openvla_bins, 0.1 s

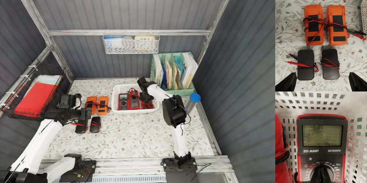R 71 64 993, 6 36 93, 100 -9 -2, 0. L -345 138 776, -1 14 99, 100 -3 2, 86. Camera 873, 0 -63 -78

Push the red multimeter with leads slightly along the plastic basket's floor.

128 131 132 128 128 128 0 128 128 128 128 128 128 255
